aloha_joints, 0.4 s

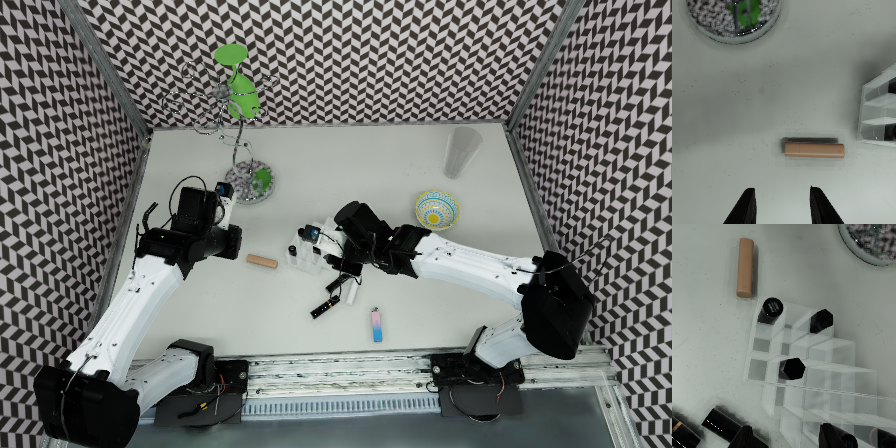R joints 52 84 57 -21 -1 -26, 242 13 138, 39 52 -76, 92 -28 28, 36. L joints -15 60 51 -47 0 -1, 268 233 167, 54 -14 -83, -25 -97 0, 30. Camera -155 16 933, 50 -2 -86, -3 -100 0
[-0.270, 1.044, 0.886, -0.813, -0.008, -0.017, 0.33, 0.912, 1.474, 0.993, -0.373, -0.018, -0.460, 0.39]

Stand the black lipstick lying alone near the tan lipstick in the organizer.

[-0.276, 1.045, 0.877, -0.811, -0.016, -0.022, 0.32, 1.162, 1.816, 1.428, -1.041, 0.190, -0.670, 0.40]
